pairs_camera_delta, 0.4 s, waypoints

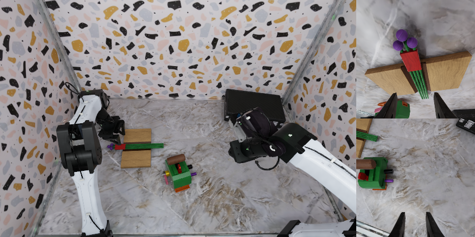R 194 110 723, -23 23 94, 94 -20 28, 28. L -256 88 940, 27 65 72, 13 -76 64, 51. Camera 848, 3 -66 -75

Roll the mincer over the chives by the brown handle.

R: position x=+56 y=+13 z=+45 rotation rx=+3.1 ry=-1.0 rz=-5.5 grip=+1 | L: position x=+58 y=-2 z=-16 rotation rx=+6.0 ry=+18.7 rz=+11.2 grip=+1
